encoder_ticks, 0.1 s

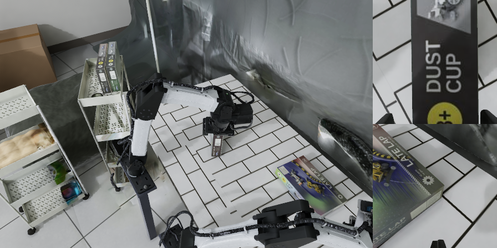R joints -37 143 119 -44 -59 -70, 518 -400 79, 67 57 -48, 68 -73 9, 0. L joints -24 103 84 -69 -26 -81, 338 117 123, 21 39 -90, 85 -53 -4, 73. Camera -142 -441 930, 36 59 -72, 85 -52 0
1627,3673,3401,1550,1375,1248,0,1773,3223,3005,1260,1754,1125,73

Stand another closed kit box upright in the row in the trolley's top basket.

1627,3673,3401,1550,1375,1247,0,1772,3208,3000,1280,1752,1139,61
